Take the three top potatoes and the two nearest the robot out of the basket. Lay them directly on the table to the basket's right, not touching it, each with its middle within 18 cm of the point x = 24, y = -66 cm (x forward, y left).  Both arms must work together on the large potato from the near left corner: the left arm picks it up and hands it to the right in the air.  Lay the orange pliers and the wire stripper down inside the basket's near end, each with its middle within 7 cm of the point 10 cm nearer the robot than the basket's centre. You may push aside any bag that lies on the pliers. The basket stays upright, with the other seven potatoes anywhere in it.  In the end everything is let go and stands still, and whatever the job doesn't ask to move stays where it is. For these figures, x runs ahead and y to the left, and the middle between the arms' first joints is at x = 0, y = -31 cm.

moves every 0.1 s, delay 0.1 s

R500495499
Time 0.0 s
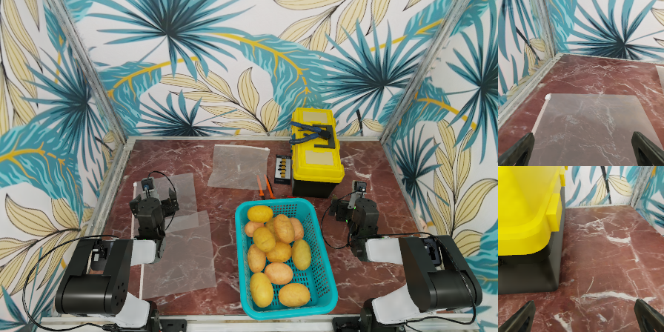C551 R593703381512540591599498487093 L427696380473529592596502528093

R500490497
R500474493
R500459490
R497447487500500500500
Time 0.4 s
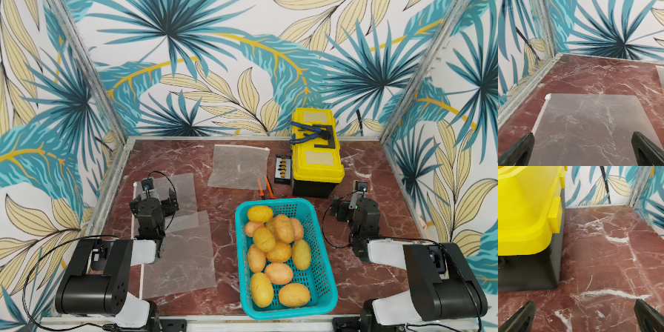C551 R593699380512540591599498487093 L427696380473529592596502528093

R494444485497499500500
R480457483489498501500
R468473479481497501500
R450497478471495501500
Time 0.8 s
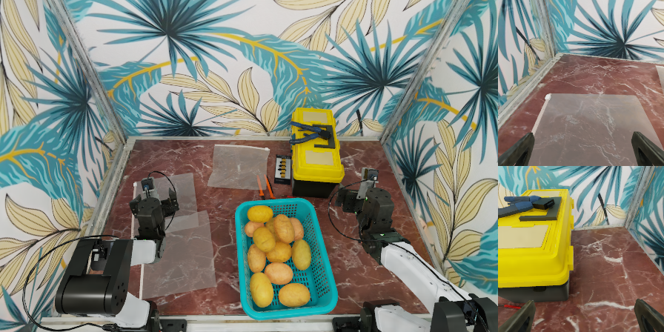C551 R586676377508538592600500492093 L427696380473529592596502528093

R441512476465494501500
R436521475462494500500
R436525474461495498500
R437523473462496497500
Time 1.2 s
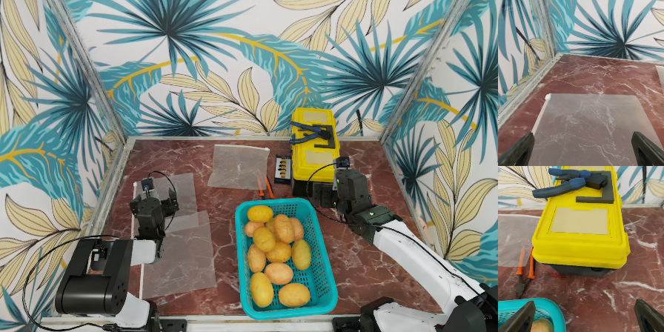C551 R565676373496561579600502504093 L427696380473529592596502528093

R437519473463496496500
R437516472464495495500
R436514471464494495500
R439515470465493494500
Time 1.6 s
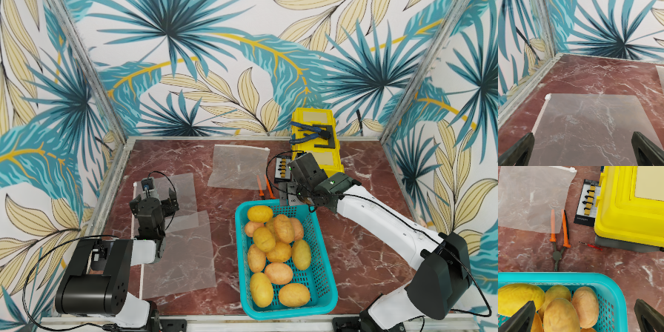C551 R537680369491586550599502514093 L427696380473529592596502528093

R443515469466493493500
R459517471471494493500
R471518473475495493500
R490515476482498494500
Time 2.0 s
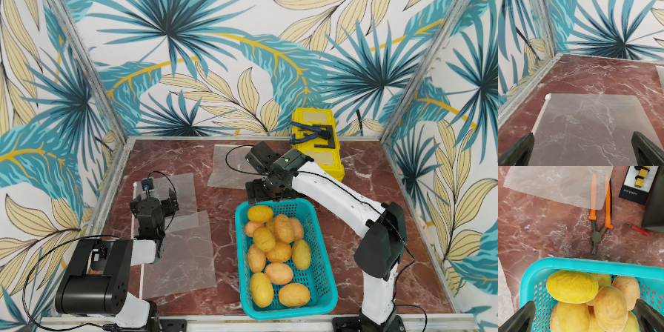C551 R517684366491596525598504521093 L427696380473529592596502528093

R499510482488499495500
R504506485493500496500
R503502490495499497500
R501502492497499498500
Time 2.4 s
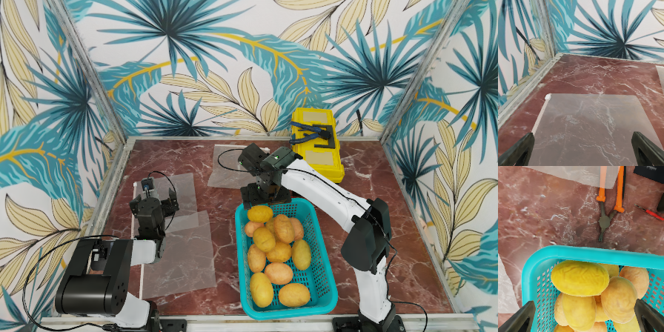C551 R517686363493598518598503521093 L427696380473529592596502528093

R501501493497499498500
R500501494498499498500
R500501495
R500501497
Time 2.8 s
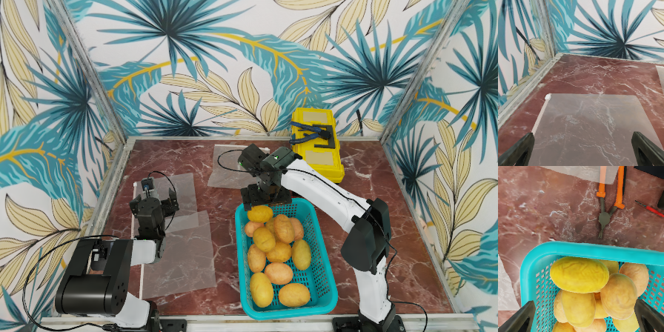C551 R517686362494599516598502522093 L427696380473529592596502528093

hold
hold
hold
hold
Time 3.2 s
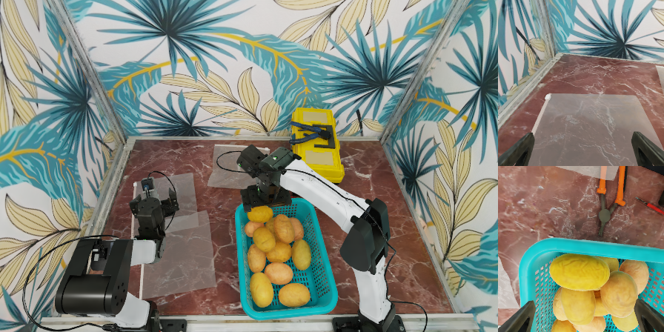C551 R517686361495599515598502522093 L427696380473529592596502528093

hold
R499505500500501500500
R498511498500502499500
R496523498
R496534497500502498500
R497536500501502498500
R497532505
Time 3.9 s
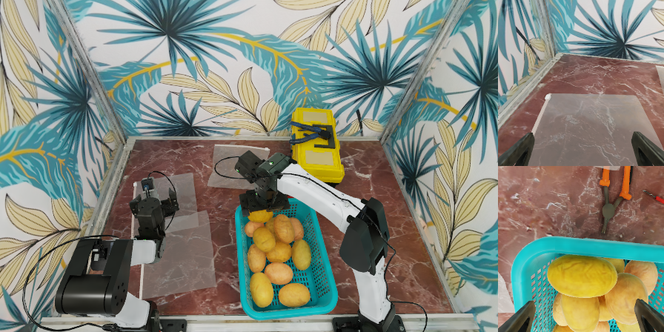C551 R516694359497599513598500521093 L427696380473529592596502528093

R497524508503502500500
R498519508503501500500
R500516507
R502516506
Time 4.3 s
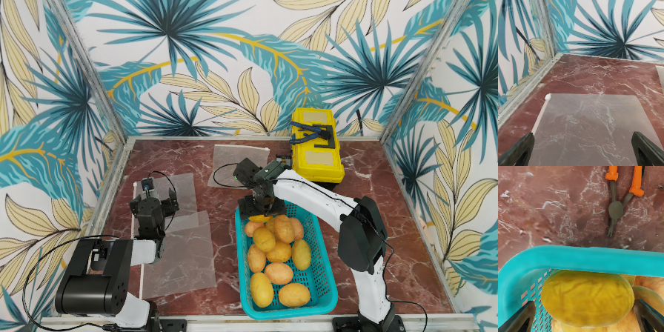C551 R515699360496599514598501520093 L427696380473529592596502528093

R503515505
R502514505
R502511504
R501509504
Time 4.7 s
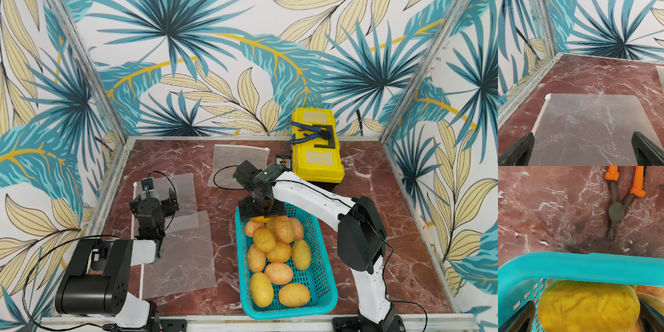C551 R515702361497599515598500520093 L427696380473529592596502528093

R501508503
R501507503
R501507503501500500460
R501507503501500500460
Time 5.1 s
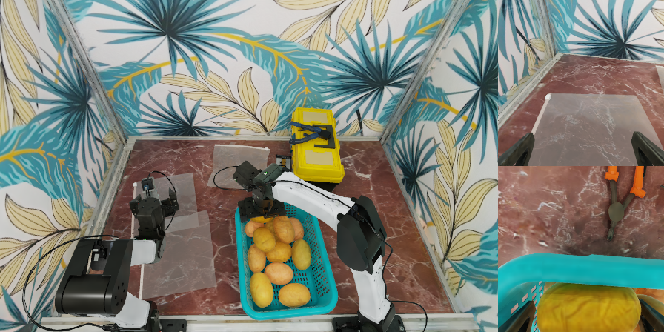C551 R516702361498599515598499519089 L427696380473529592596502528093

R499505502500500501460
R498505502500500501460
R499505502500500501460
R499505502
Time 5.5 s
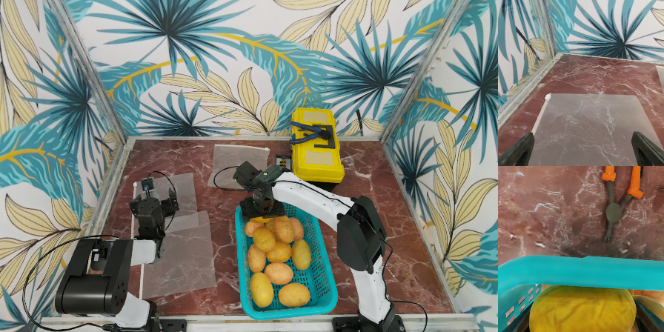C551 R516702361498599516598498519084 L427696380473529592596502528093

R499505502
R499505502
R499505502
R499505502
R499505502
R499505502
R498505502
R499501501
R499497501
R501483500500502501490
R503469498499503501490
R511448496498504501490
R520431493498506500490
R544437489497508499490
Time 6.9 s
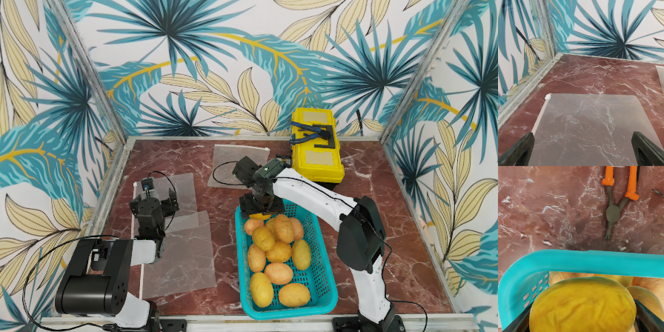C551 R515693361496599515598501518084 L427696380473529592596502528093

R566449486495509497490
R588466484494510497490
R597476484495509497490
R596483483496506499490
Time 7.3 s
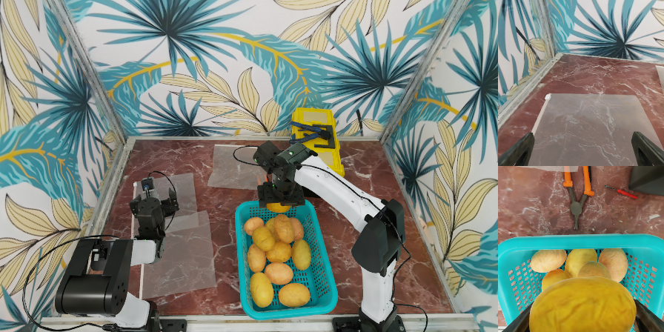C551 R537684360500599510600500505084 L427696380473529592596502528093

R590487486498504500490
R586489488499503501490
R584490489499502501490
R583490490499501501490
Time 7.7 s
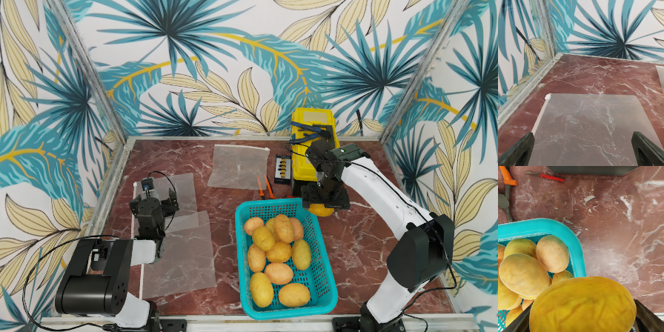C551 R567684358502600505600499493084 L427696380473529592596502528093

R582490490499501501490
R580495488499500501490
R579500486498500501490
R565518486498499501490
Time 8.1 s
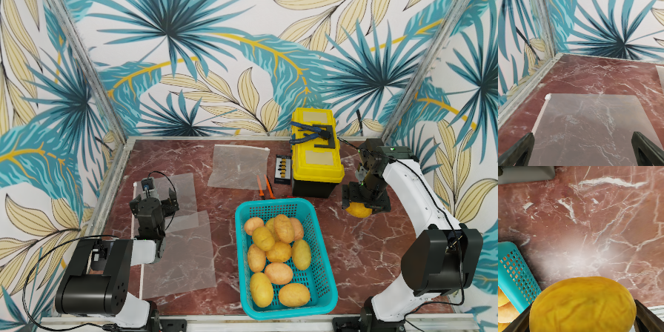C551 R596685357502600502599499483084 L427696380473529592596502528093

R553533489499499501490
R532551493499498501490
R520559500500499501490
R511553505
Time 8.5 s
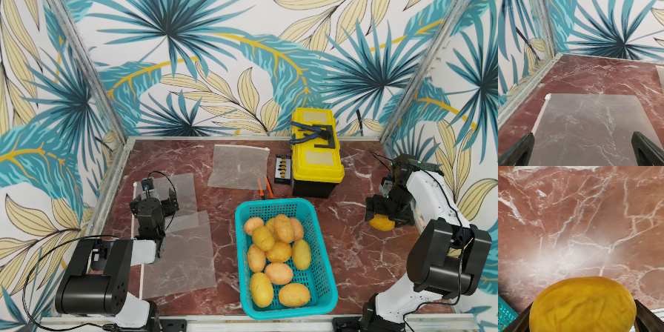C551 R611701352501600496598499480084 L427696380473529592596502528093

R509542509504500500490
R507525510505500499490
R505516509505500500490
R504510505503499500490
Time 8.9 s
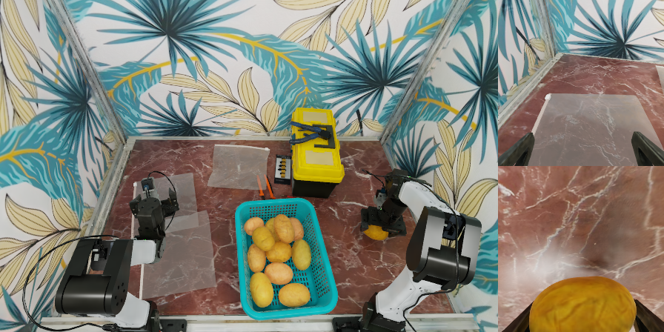C551 R612714354501600498598499479084 L427696380473529592596502528093

R502508501
R501505499
R501503498
R501500497
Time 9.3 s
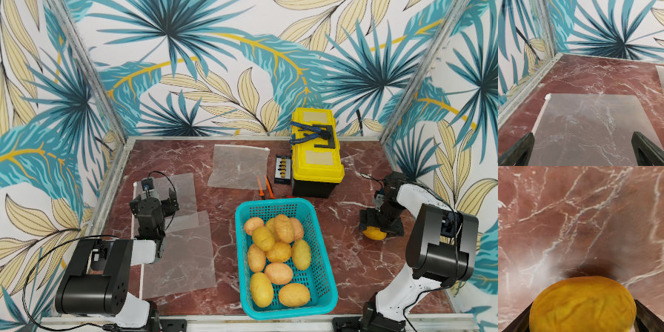C551 R613717355501600499598499480084 L427696380473529592596502528093

R500498496
R500497495499500501514
R500497495499500501509
R500497494499500501509
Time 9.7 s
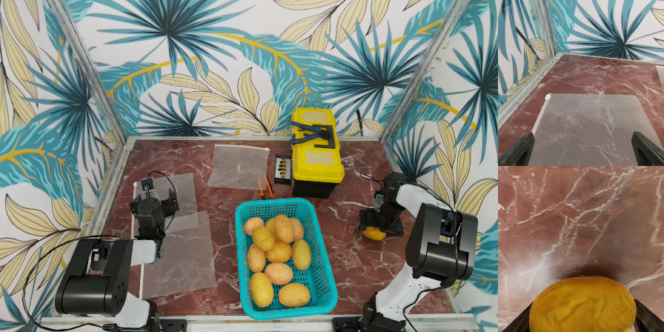C551 R613718355501600500598499480092 L427696380473529592596502528093

R500497494
R500497494
R499497495
R498497496
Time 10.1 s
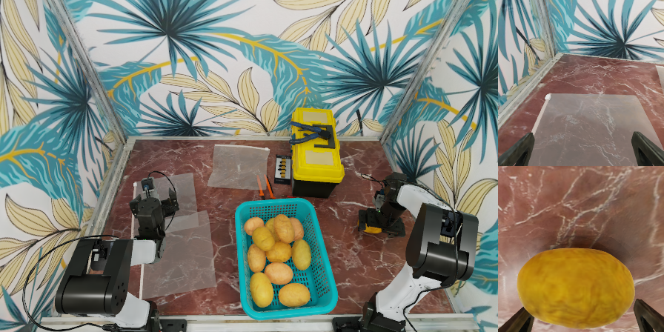C551 R613718355501600500598499480092 L427696380473529592596502528093

R498497497
R499497499
R500497500
hold
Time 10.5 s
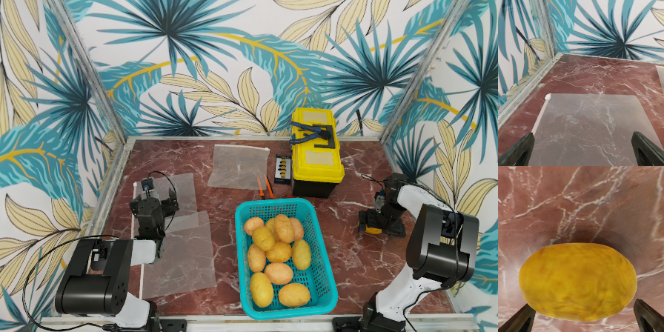C551 R613718354500600499598499480092 L427696380473529592596502528093

hold
hold
R500492501
R499485501
R495464501501498500481
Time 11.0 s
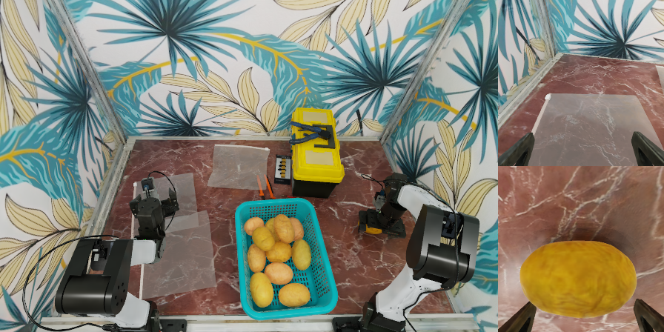C551 R613717353500600498598500480092 L427696380473529592596502528093

R490445503503496500481
R476430502506490500490
R461426496506485500500
R440439489506480502500
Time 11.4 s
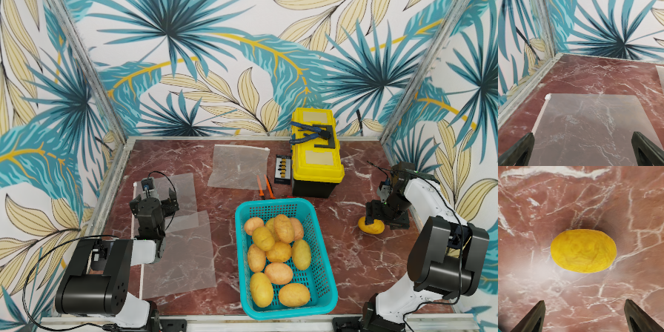C551 R608697355502600507599499487074 L427696380473529592596502528093

R428452485505478502500
R420473484505479503500
R417486487505481503500
R417495490507483504500
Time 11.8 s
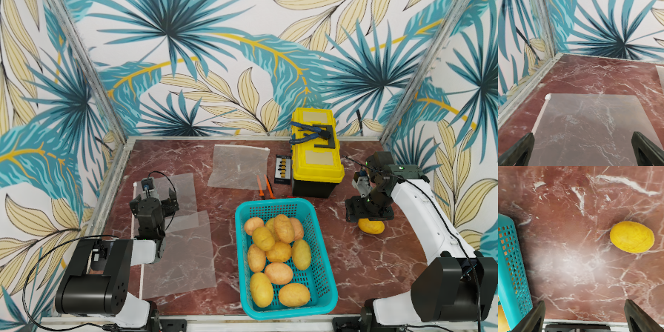C551 R586685350497599512599501513074 L427696380473529592596502528093

R417501491507485504500
R417503494508486505500
R416502498510487505500
R428506503509490505500
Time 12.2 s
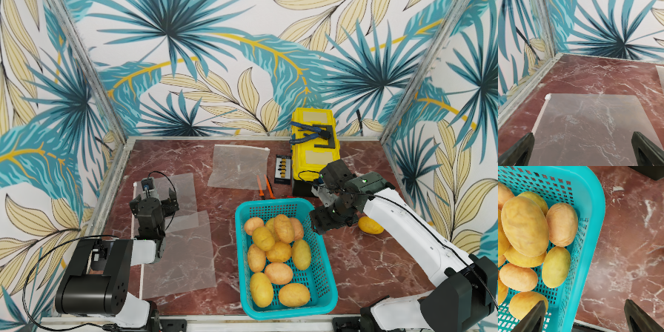C551 R555684343488598517592505540074 L427696380473529592596502528093

R439511508508494504500
R462511513507499503500
R477508515506502502500
R488505513505502501500
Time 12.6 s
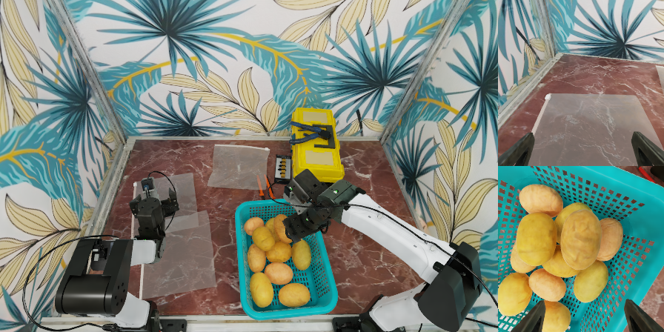C551 R541687342483597519588506547074 L427696380473529592596502528093

R492505511504502500500
R493506509503502500500
R494506507
R494505507
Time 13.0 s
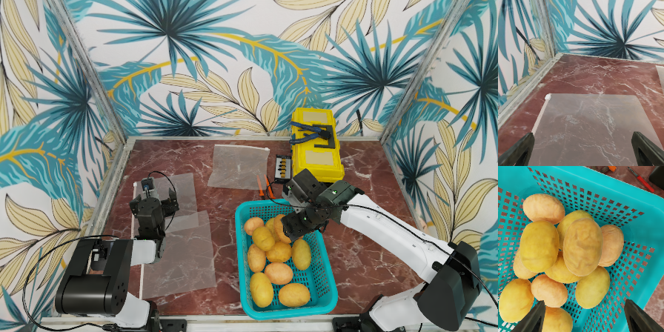C551 R541687343482596521588507546074 L427696380473529592596502528093

R495505507
R495504506
R497502504
R498501502
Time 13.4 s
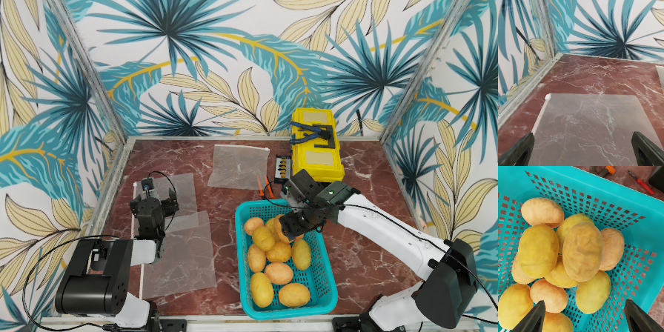C551 R539688345483596522589506545074 L427696380473529592596502528093

hold
hold
hold
hold
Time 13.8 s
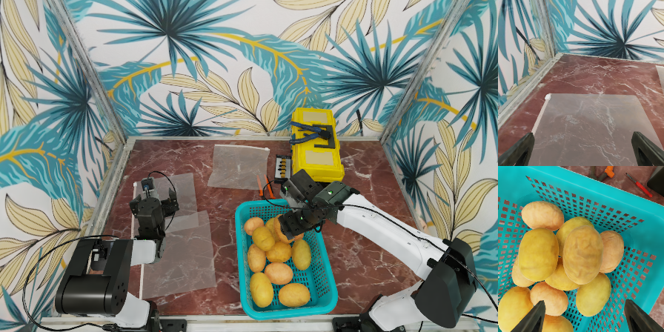C551 R539688345483596523589505545074 L427696380473529592596502528093

R500506500
R499511501499502499500
R497521504500504499500
R495528508500506500500
R493530510501505501500
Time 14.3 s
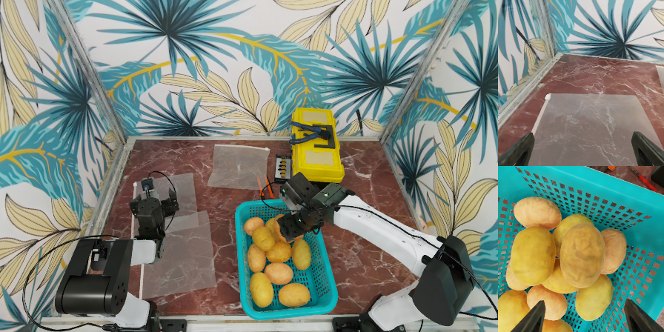C551 R539694345485597522590504543074 L427696380473529592596502528093

R492528513502504502500
R492521513503503502500
R492515512503502503500
R494510510503501502500
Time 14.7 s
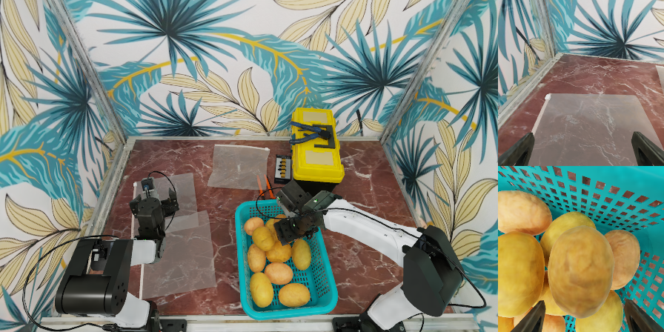C551 R538704347486597521592504540074 L427696380473529592596502528093

R495508509502501502500
R497507507
R498507506
R499506505
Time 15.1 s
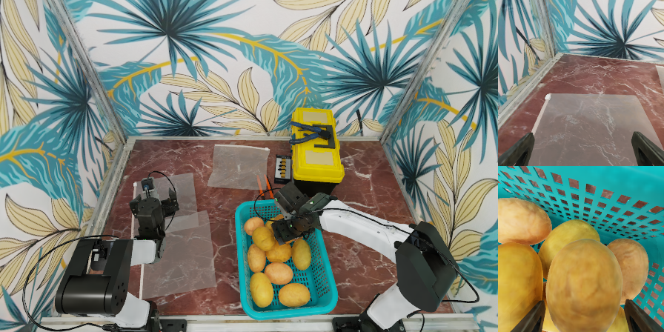C551 R536706349485596523592505540074 L427696380473529592596502528093

R500505504
R500503504
R501501503
R501500503
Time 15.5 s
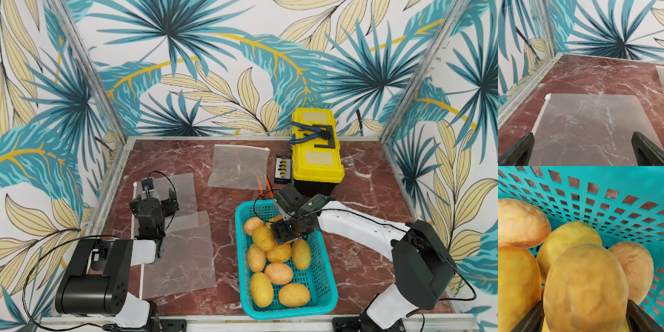C551 R536708349485596523592505540074 L427696380473529592596502528093

R501500502
R502500502500501500460
R501500502500500500460
R501500501500500500460
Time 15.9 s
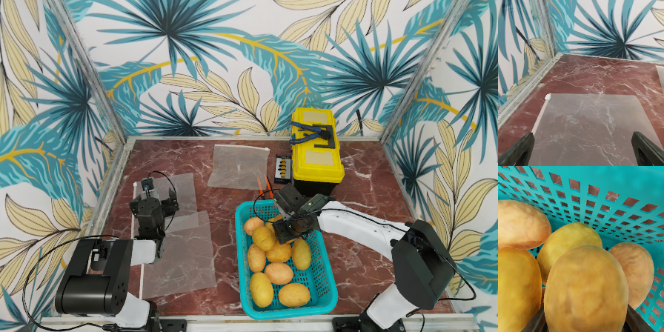C551 R536708349485596523592505540061 L427696380473529592596502528093

R500500501500500500460
R500500501500500500460
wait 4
R501497500
R501493499
R503480497500503500490
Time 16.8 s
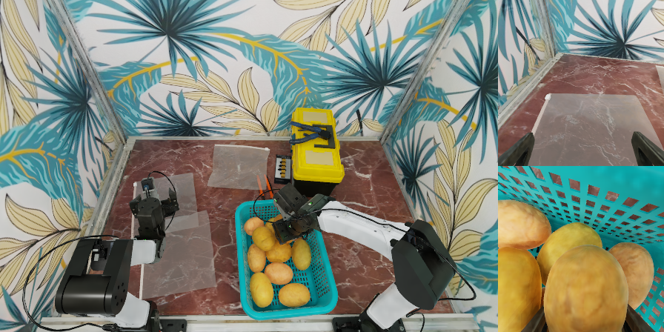C551 R536708349485596523592505540061 L427696380473529592596502528093

R506468495499504500490
R511445492499507499490
R514426491500509500490
R530422487501513500490
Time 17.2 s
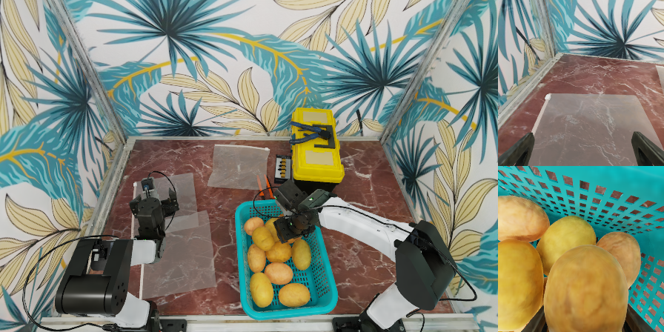C551 R537699348488597520593504536061 L427696380473529592596502528093

R547431481499515499490
R571457474496518497490
R583477471494518496490
R587490469494517496490
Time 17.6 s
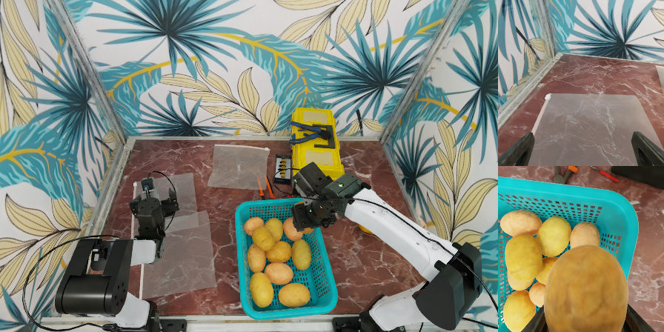C551 R551683346490597523598505521061 L427696380473529592596502528093

R585497467494515497490
R580499468494513498490
R577499470495511499490
R574500471495509500490
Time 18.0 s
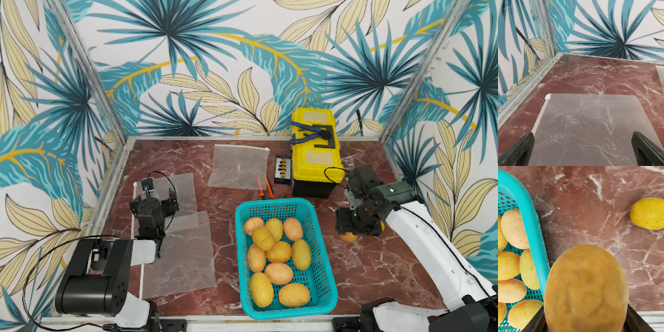C551 R584682338500598518600501492061 L427696380473529592596502528093

R572500472495507501490
R569507474495506501490
R566513476495506502490
R554533482495506502490
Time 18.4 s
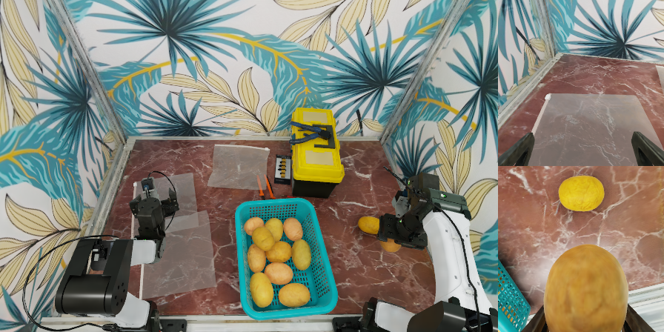C551 R612684330504599511595499470061 L427696380473529592596502528093

R545548491496506502490
R530558499499504501490
R525558506502504500490
R519547510504503498490
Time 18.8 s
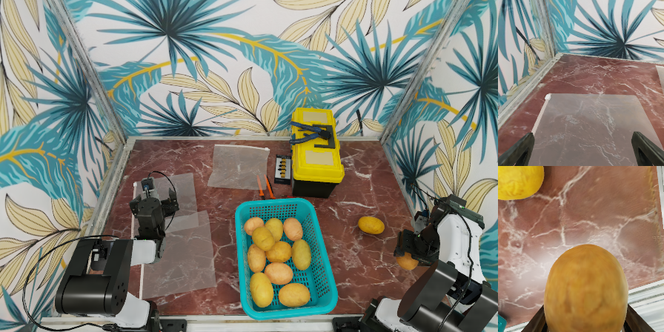C551 R623704325500600500592500461061 L427696380473529592596502528093

R515536512506502497490
R511523512506501496490
R508516510506500496490
R505511507504500497490
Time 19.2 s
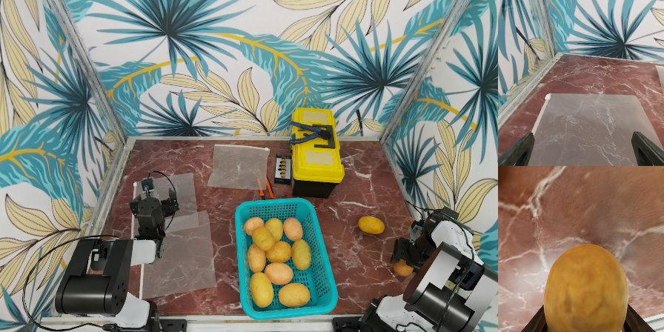C551 R626715327501600502591500458061 L427696380473529592596502528093

R503509505503500498490
R501507503
R500505502
R499502501
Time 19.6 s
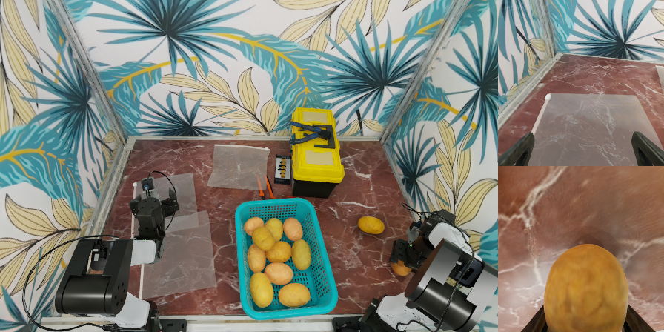C551 R627718328503600504591499458061 L427696380473529592596502528093

hold
R499499500501500500518
R499499500501500500518
R499499500501500500516
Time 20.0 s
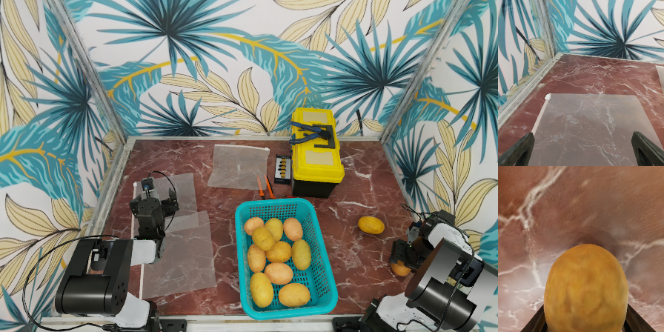C551 R628718328503600505591499458077 L427696380473529592596502528093

R498499499
R497499498
R498499499
R498499499
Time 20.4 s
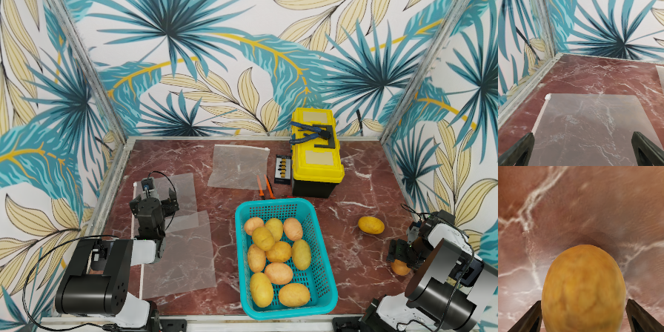C551 R627718328503600505591499458077 L427696380473529592596502528093

R498499499
hold
hold
hold
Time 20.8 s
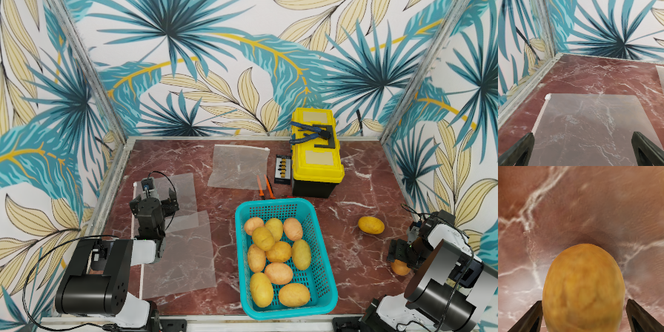C551 R628718328504600506591499458077 L427696380473529592596502528093

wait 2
R499493500
R499486500
R494467502500498500500
R490450505501497500500
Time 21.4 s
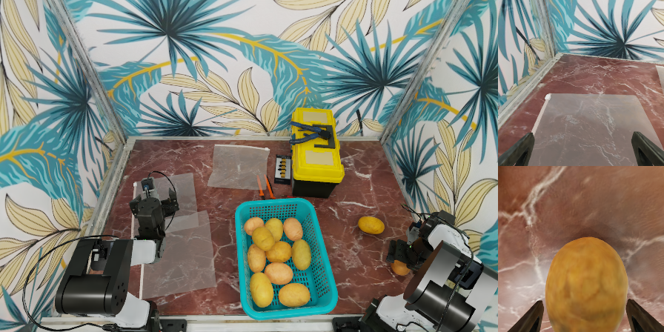C551 R626716327502600505591500458077 L427696380473529592596502528093

R476436508502493500500
R459433506501489502500
R440441502499486504500
R431449499497485505500
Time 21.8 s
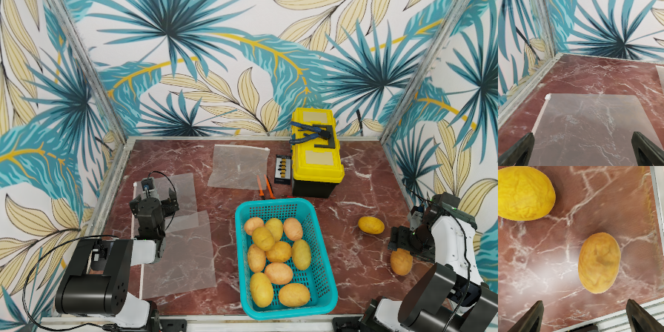C551 R620697332505599511595499467077 L427696380473529592596502528093

R424464498496486505500
R422474500496487504500
R422486502497490504500
R423491506499492503500
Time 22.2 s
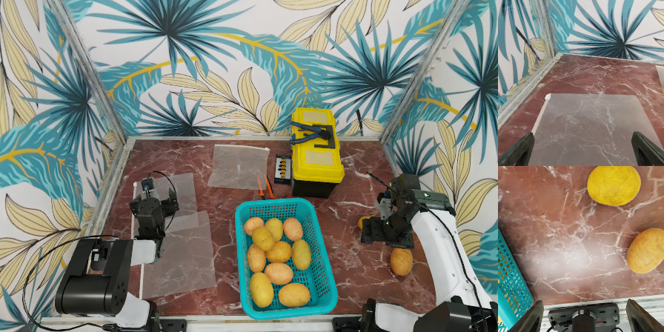C551 R590686333497599510600504494077 L427696380473529592596502528093

R424495510500493502500
R423497514501493502500
R423497517502493501500
R421496520504493502500
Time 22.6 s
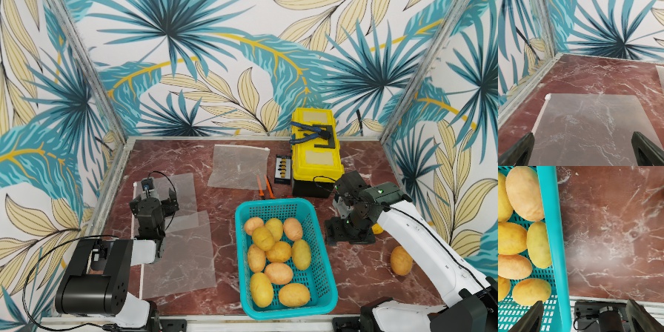C551 R568686333494600505599506509077 L427696380473529592596502528093

R419495522505492503500
R418496522506491503500
R418500522505490503500
R418504521505489503500
